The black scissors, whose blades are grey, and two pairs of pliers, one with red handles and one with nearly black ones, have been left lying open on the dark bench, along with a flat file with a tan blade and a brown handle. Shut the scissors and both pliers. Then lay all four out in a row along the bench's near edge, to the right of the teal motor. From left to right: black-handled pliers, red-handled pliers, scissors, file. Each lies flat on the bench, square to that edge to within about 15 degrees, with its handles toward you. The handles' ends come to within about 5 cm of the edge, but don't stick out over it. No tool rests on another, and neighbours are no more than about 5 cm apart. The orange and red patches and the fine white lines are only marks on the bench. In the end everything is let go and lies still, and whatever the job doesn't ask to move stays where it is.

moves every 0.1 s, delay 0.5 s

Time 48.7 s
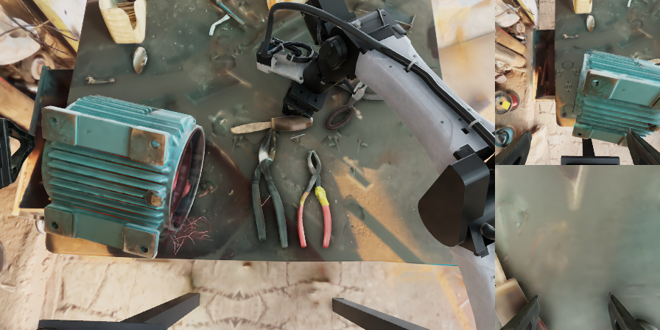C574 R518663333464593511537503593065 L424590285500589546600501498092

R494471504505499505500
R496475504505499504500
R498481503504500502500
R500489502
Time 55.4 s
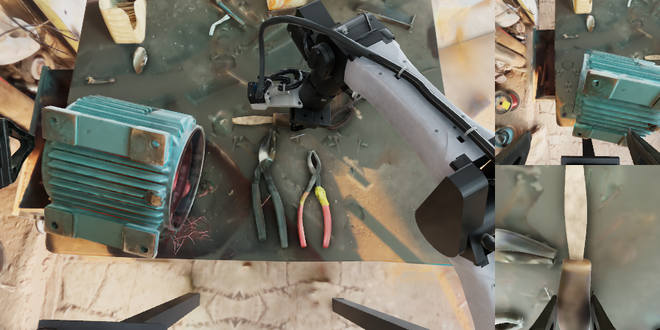C574 R519660321475597497503504600030 L424590285500589546600501498092

R496475506506500503490
R498478504505501503490
R498479504504501502490
R498480503504500502490
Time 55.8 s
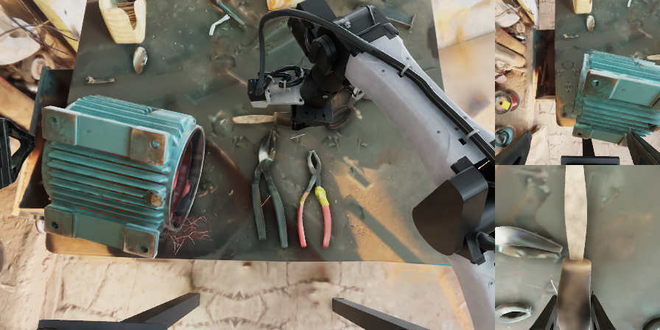C574 R520659319476597495503505600030 L424590285500589546600501498092

R498487503503500502490
R500493502
R500498499
R500501499
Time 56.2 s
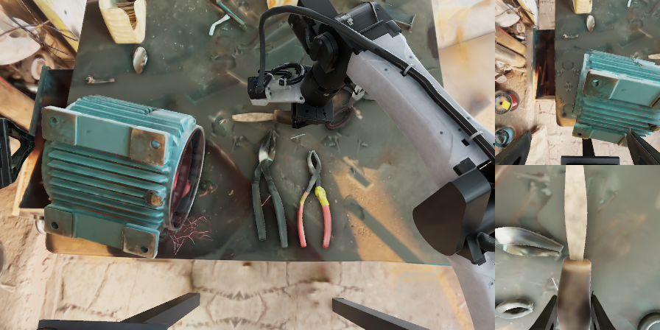C574 R519656320475597497503504600030 L424590285500589546600501498092

R500503498
R500503499
R500504498
R500503499
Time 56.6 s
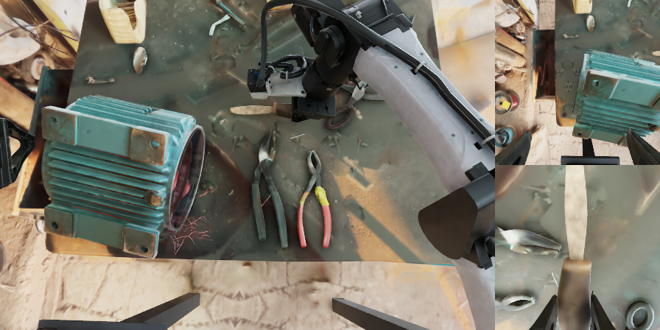C574 R519652321474596500503500600030 L424590285500589546600501498092

R500504498
R500503499
R500503499
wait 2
R505501494500508500490
R511501489500517500490
R521497478499524499490
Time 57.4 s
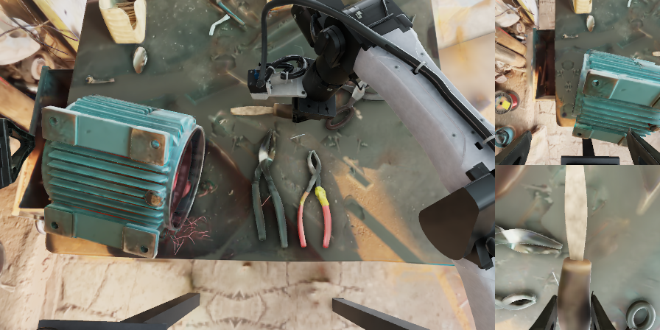C574 R519652320474596500503501600030 L424590285500589546600501498092

R526491475499527499490
R531491473500529498490
R533495475500530498490
R536499475499531497490
R537501476499532497490
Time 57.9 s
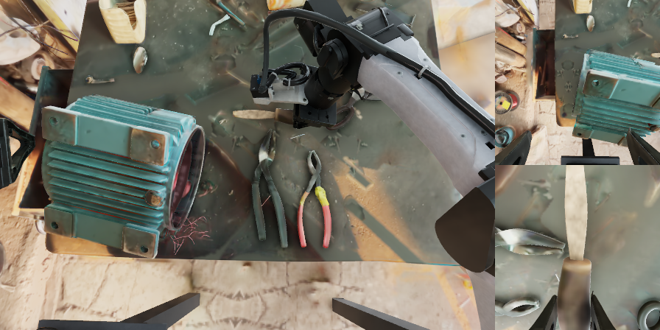C574 R520655318473596502510501599030 L424590285500589546600501498092

R537501476499532497490
R537500476500532497490
R537500477500532497490
R537500478500532497490
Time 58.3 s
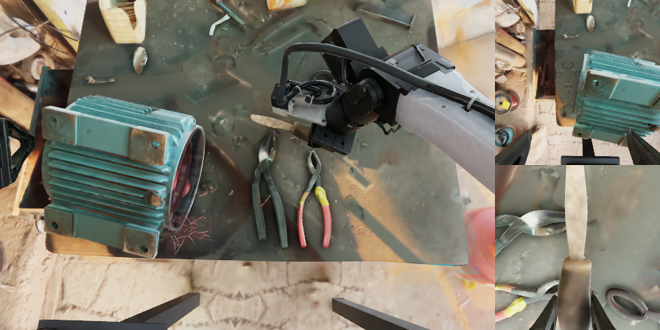C574 R528652307473596509535501594030 L424590285500589546600501498092

R537501478500532497490
R537501478501532497490
R537502478501532497490
R537502478501532497490
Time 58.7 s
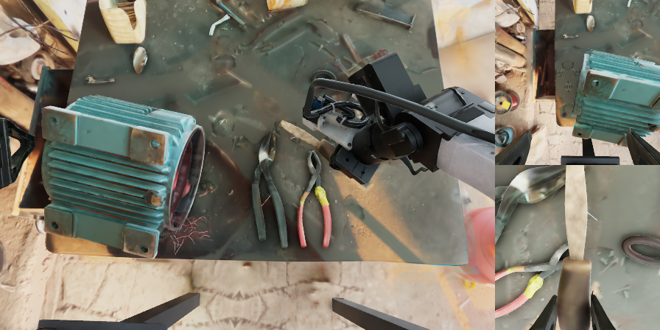C574 R538652296477596514560502580030 L424590285500589546600501498092

R538502479501533496490
R538502478501532496490
R538502478501532496490
R538503477500532496490
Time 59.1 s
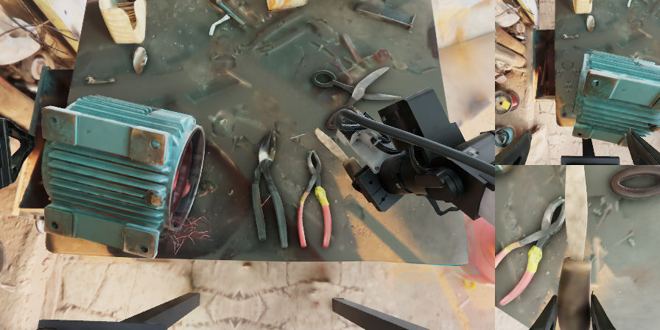C574 R548651286482596519580503560030 L424590285500589546600501498092

R529503486499524495490
R524511491499524495490
R522517493500525495490
R520516494500521495490
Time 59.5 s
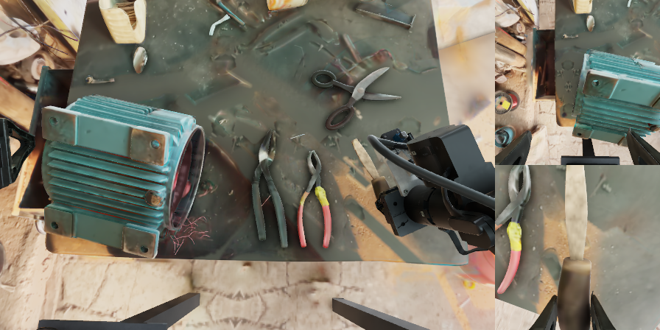C574 R558650277488596524593503535030 L424590285500589546600501498092

R515515500501515495490
R510515505502509496490
R510517503501506495490
R510518501499504494490
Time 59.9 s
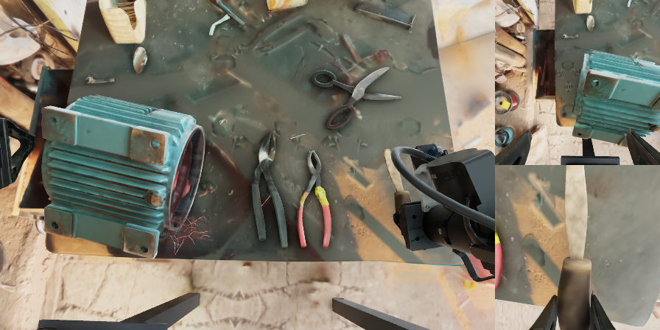C574 R564652270493597525599503513030 L424590285500589546600501498092

R510516501498504494490
R510516501498503494490
R510516501499503494490
R510517501499503494490
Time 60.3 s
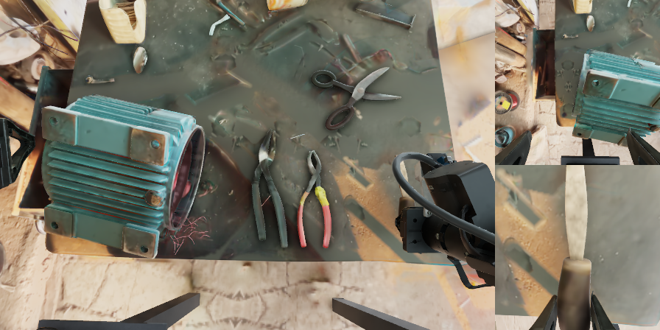C574 R566656269496596527600505500030 L424590285500589546600501498092

R510517500498503494490
R510514500498503493490
R510510501498503493490
R510508502499503494490
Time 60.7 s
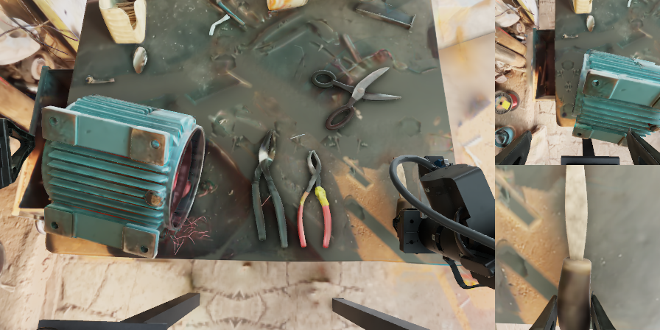C574 R566658269496596527600505500030 L424590285500589546600501498092

R510507502499503494490
R509507502499503494490
R509507502499503494490
R508505502499502495490
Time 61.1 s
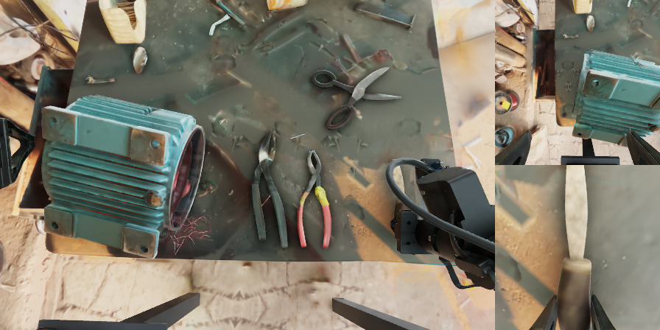C574 R566661269496596526600504499030 L424590285500589546600501498092

R505502502500502497490
R503501502
hold
hold
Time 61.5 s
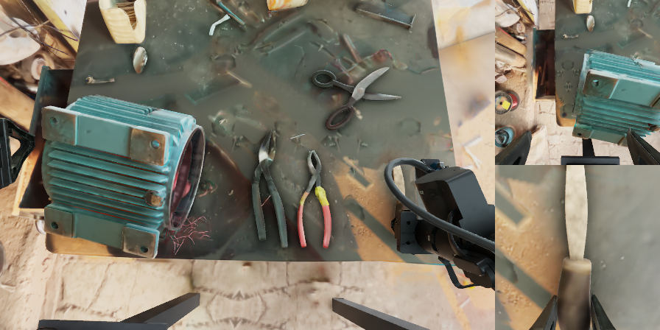C574 R567662269498597526600502499030 L424590285500589546600501498092

hold
hold
R499500500500500500528
R499500500500500500528
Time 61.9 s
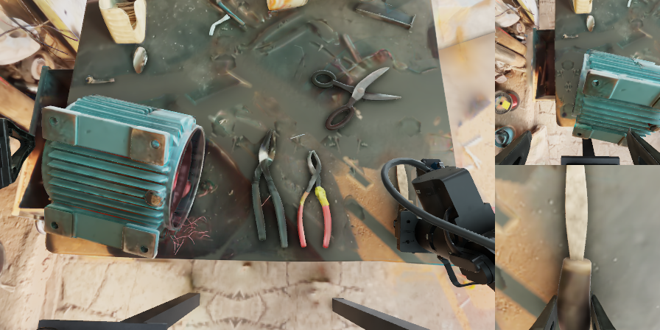C574 R569663270502597526600499497030 L424590285500589546600501498092

R500500500500500500522
hold
hold
hold
R497483507
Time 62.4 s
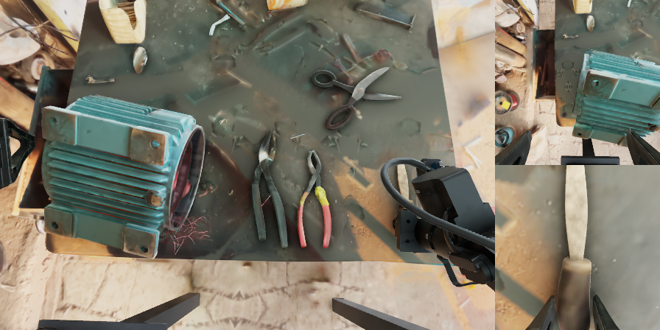C574 R569663269502597525600499497056 L424590285500589546600501498092

R495467513
R495462514
R496467510504499502500
R499480510502507503500
R498488517501515504500
R496493530500521505526
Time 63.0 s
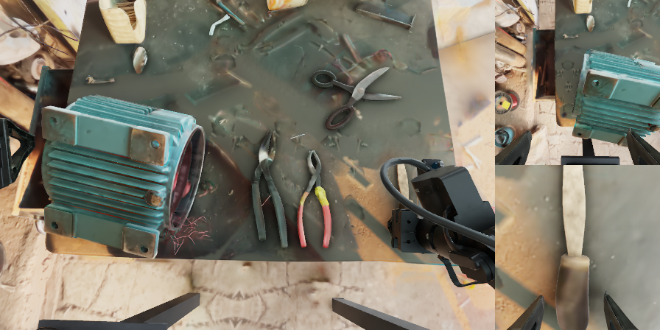C574 R569661269503597523600498497057 L424590285500589546600501498092

R496498536498523505526
R497499530498519504513
R496498532499519504500
R495497535499519504500
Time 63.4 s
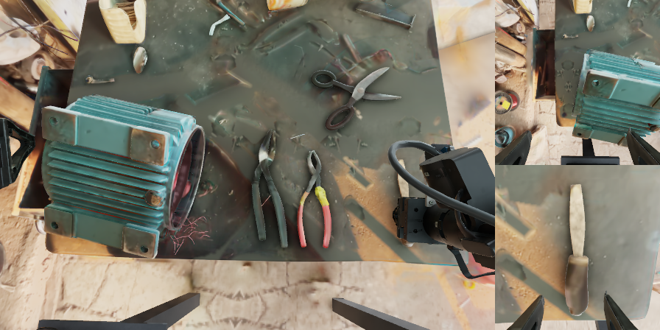C574 R568653273503597524600499493057 L424590285500589546600501498092

R495498535499518504500
R495499535499518504500
R495498538499520504500
R495499535499518504500
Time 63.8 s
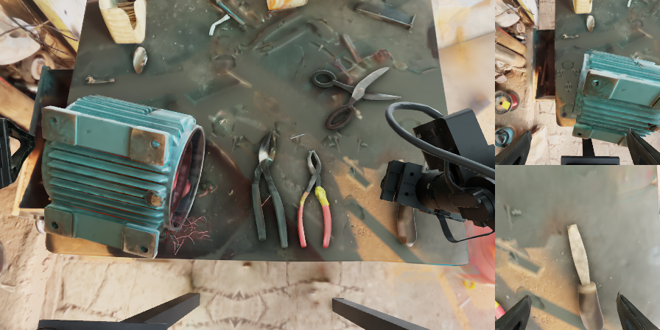C574 R567652284504597522596502473082 L424590285500589546600501498092

R495499536499519504500
R495499537499520503500
R495500534499518503500
R495501536500519503500
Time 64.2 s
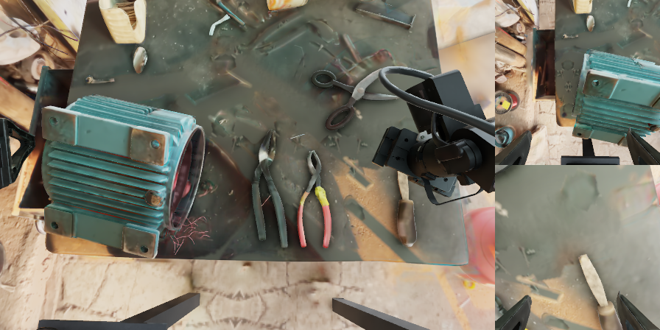C574 R565652296506598520589504455083 L424590285500589546600501498092

R496500538499520503500
R496501536500519503500
R497502533500518502500
R497501527499516502500
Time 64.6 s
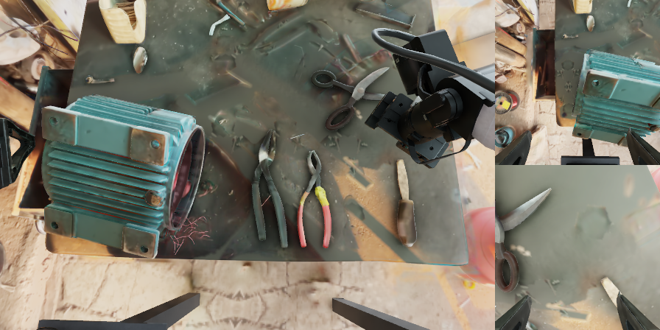C574 R563652309507598518579506439083 L424590285500589546600501498092

R497501526500514501500
R498502521500512501500
R499502517500510501500
R501503511500507500500
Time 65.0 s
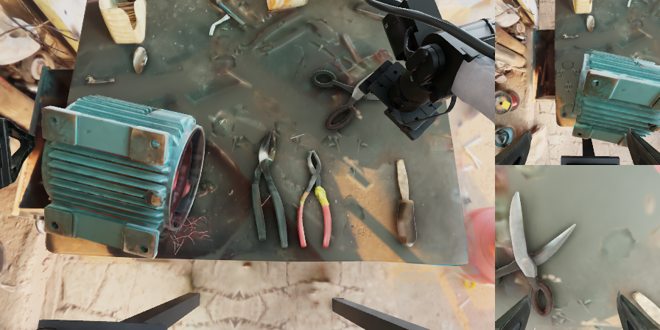C574 R561652322507598516566507426083 L424590285500589546600501498092

R501503509499508500500
R501503508499509500500
R500504509499510500500
R501504508499510500500
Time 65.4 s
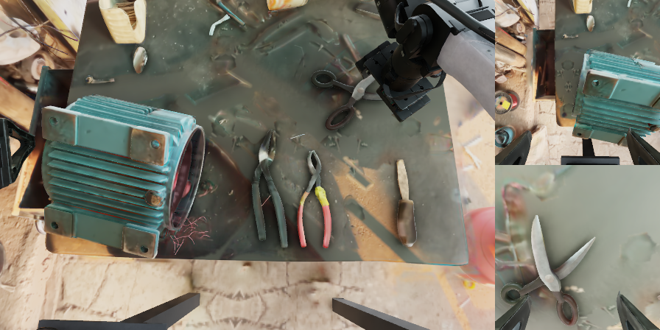C574 R559652330508599515556508417083 L424590285500589546600501498092

R501504509499511500500
R501504508500509500500
R502504505500507499500
R502504501499504499500
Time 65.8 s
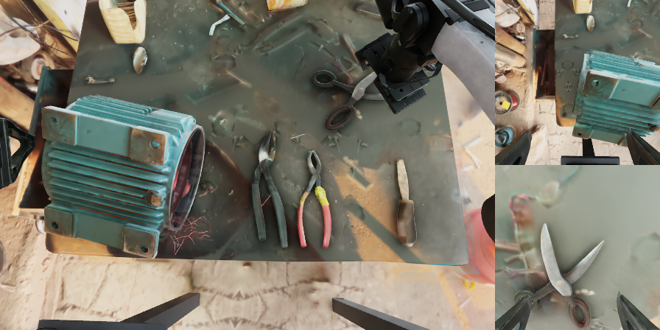C574 R559652333508599514549508413083 L424590285500589546600501498092

R502503500
R502504500
R502504499
R502504499
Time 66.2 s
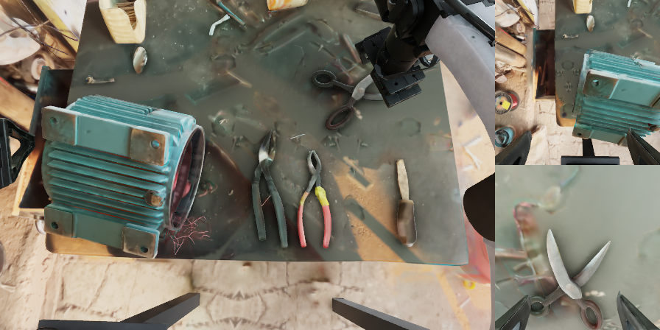C574 R558652336508599513541509409083 L424590285500589546600501498092

R502502500
hold
hold
hold
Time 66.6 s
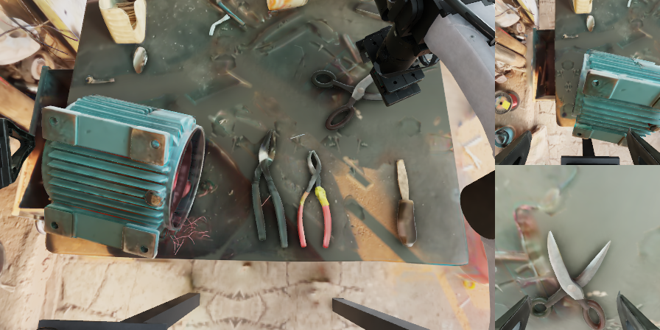C574 R559652336509599513539509408083 L424590285500589546600501498092

hold
hold
R501509501499499500500
R502515503498499499500
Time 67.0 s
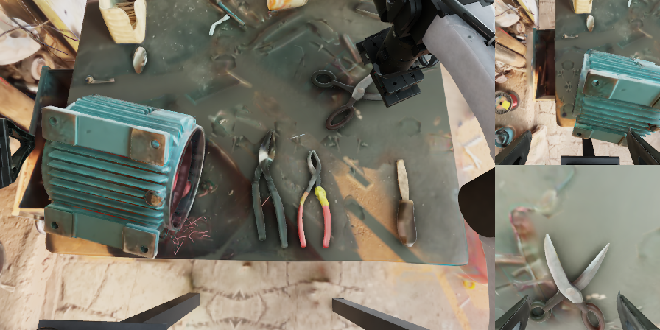C574 R559653336509599512538508408083 L424590285500589546600501498092

R503520503497499499500
R502517503
R502512502
R501507502
R501509501
R501512498
R502511498
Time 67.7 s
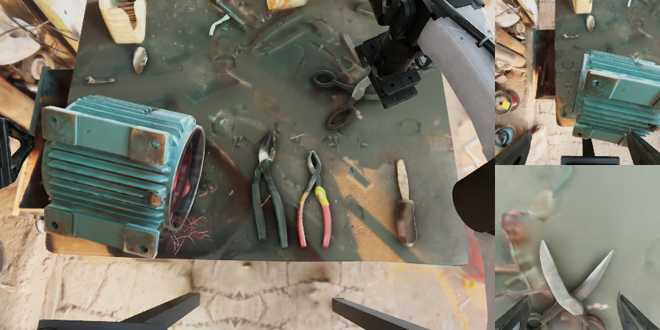C574 R560657337510599510538505408083 L424590285500589546600501498092

R501510498
R502511498
R501510496
R501507496
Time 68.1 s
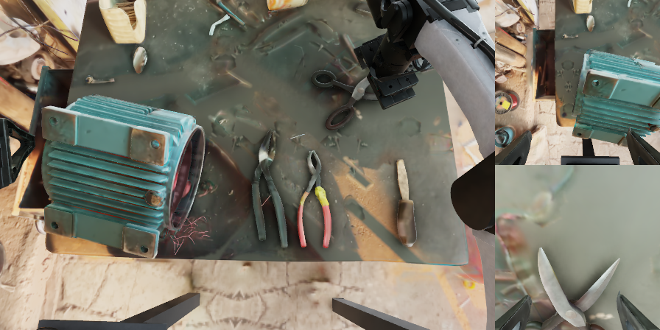C574 R560660338510599510537506407083 L424590285500589546600501498092

R501504497
R500504498
R500504498
R500502498
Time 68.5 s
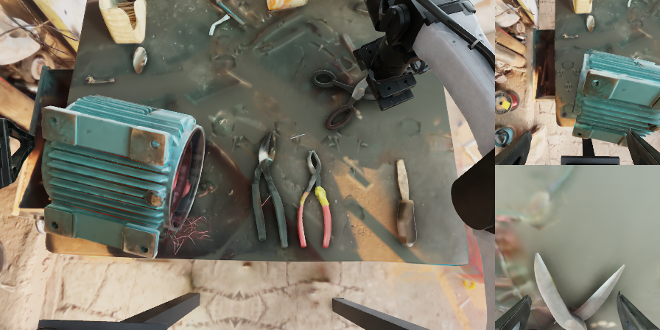C574 R560662338510599510537506407083 L424590285500589546600501498092

hold
hold
hold
R500500499499500500460
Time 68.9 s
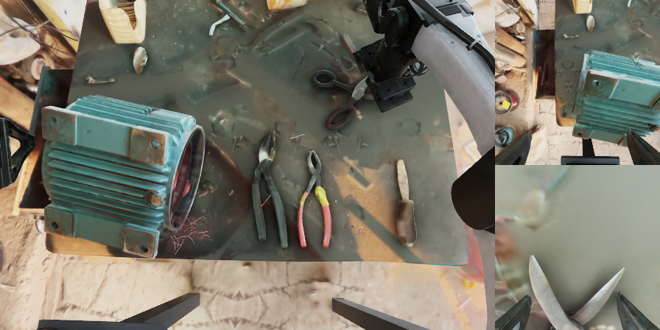C574 R561663338510599509537505407083 L424590285500589546600501498092

R500500499499500500460
R500500500500500500460
R498500500500500501460
R498500499500500501468
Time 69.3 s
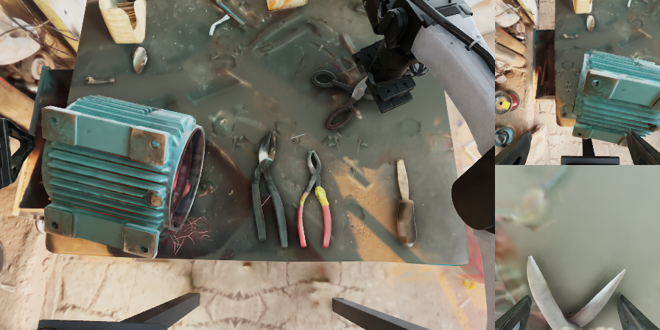C574 R561663338510599509538505408083 L424590285500589546600501498092

R498500498499500501469
R499500498499500501469
R498500499500500501469
R498489499
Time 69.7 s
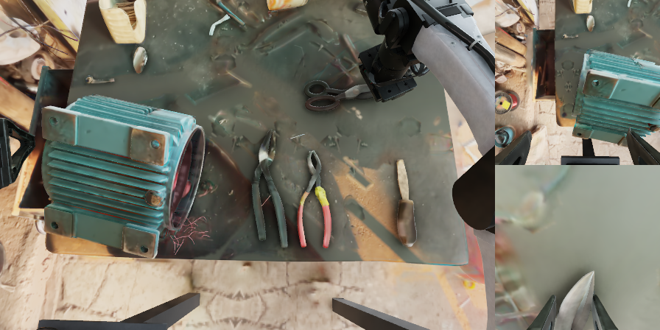C574 R561663338511599509539505408032 L424590285500589546600501498092

R499480495
R500468490
R501457488503500501490
R500457493505500501490
R499459500507500502490
R497465506509501502490
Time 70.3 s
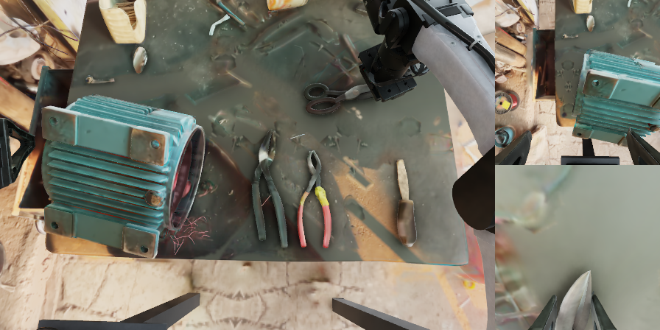C574 R561663336511599507539502408031 L424590285500589546600501498092

R497471505507500502490
R497473505507500501490
R497472507507500502490
R498475506506501501490
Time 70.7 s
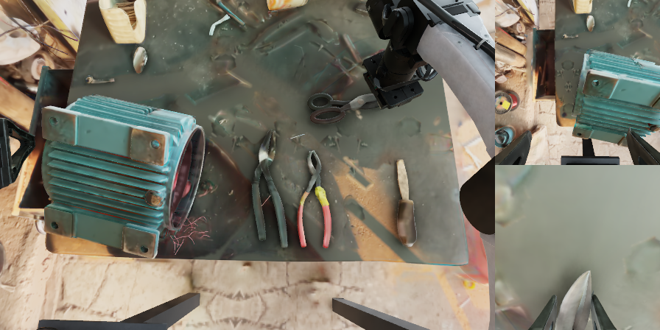C574 R563661332512599502539498408031 L424590285500589546600501498092

R498482506505501501490
R498490505504500501490
R499494504
R500496502
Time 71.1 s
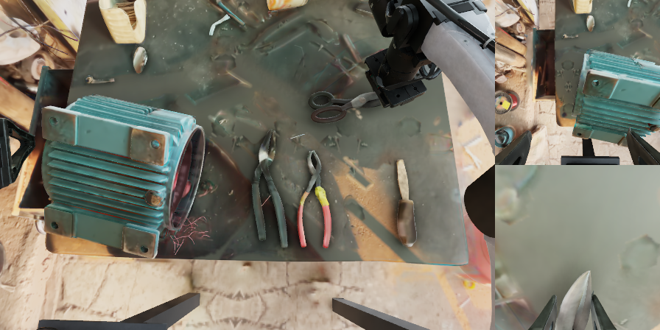C574 R563658331512599504539499408031 L424590285500589546600501498092

hold
hold
hold
R499500497500493500490
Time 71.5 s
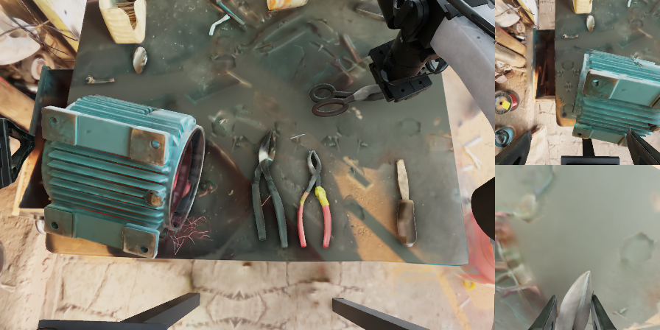C574 R562653332511599508539503408031 L424590285500589546600501498092

R497500492500485500490
R495501482500478500490
R494503473497474499490
R491506468496471499490
R488509468495470500490
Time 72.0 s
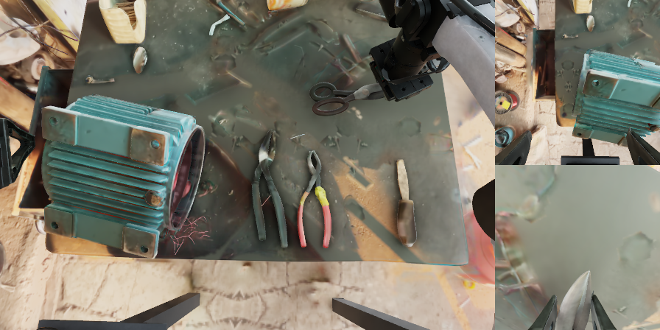C574 R562653333510599509539504408031 L424590285500589546600501498092

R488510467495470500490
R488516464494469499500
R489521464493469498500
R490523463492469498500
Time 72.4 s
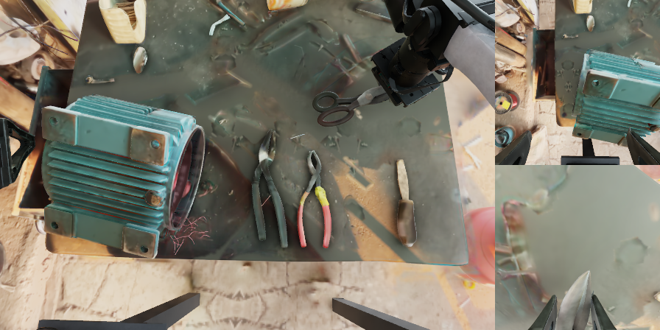C574 R562650329509599514554507416031 L424590285500589546600501498092

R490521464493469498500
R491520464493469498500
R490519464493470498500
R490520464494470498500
